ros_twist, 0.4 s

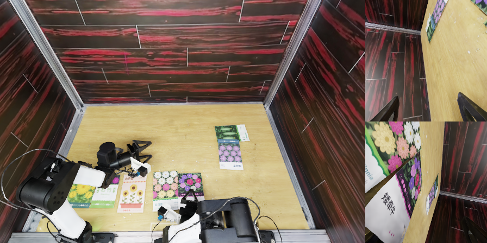R 142 -91 70, 93 -16 -34, 33 -5 94, 95. L 344 89 124, 51 -83 -21, -27 7 -96, 78. Camera -115 -64 883, 63 0 -77, -1 -100 -1

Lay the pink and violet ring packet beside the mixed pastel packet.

right_twist: {linear: {x: -0.033, y: 0.006, z: 0.030}, angular: {x: -0.01, y: 0.00, z: 0.00}}
right_gripper: {position: 0.095}
left_twist: {linear: {x: 0.000, y: 0.000, z: 0.000}, angular: {x: 0.00, y: 0.00, z: 0.00}}
left_gripper: {position: 0.079}
